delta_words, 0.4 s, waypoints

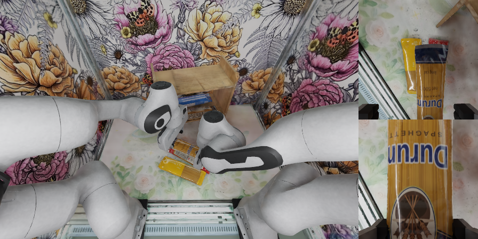R 121 681 349, 0 100 -1, 46 1 89, 56. L -11 584 384, 17 98 -9, 46 0 89, 76. Camera 881, 0 76 65, 100 0 0

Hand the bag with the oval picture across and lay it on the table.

R left 17 up 30 near 24 tipaway 2 cw 1 tipleft 2 close 11 L right 3 down 19 near 1 tipaway 0 open 1
